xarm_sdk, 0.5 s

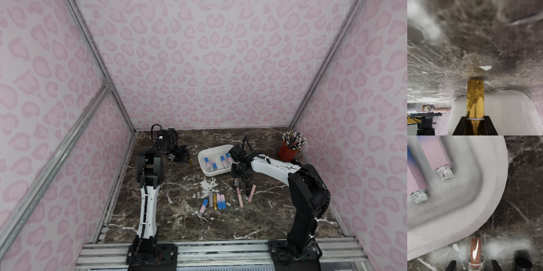R 348 -119 52, 24 2 -97, -16 -99 -6, 34. L 446 154 48, -15 -62 -77, 95 -30 6, 17. Camera -90 77 893, 66 -1 -75, -2 -100 -1
right.set_servo_cartesian([347.6, -119.1, 51.9, -176.6, -13.6, -10.1])
right.set_gripper_position(304)
left.set_servo_cartesian([446.5, 153.9, 48.1, 175.8, 39.3, 70.0])
left.set_gripper_position(155)

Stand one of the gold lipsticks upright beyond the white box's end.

right.set_servo_cartesian([347.8, -119.0, 52.1, -176.5, -13.7, -10.2])
right.set_gripper_position(316)
left.set_servo_cartesian([442.3, 155.2, 48.0, 179.5, 40.9, 74.2])
left.set_gripper_position(103)
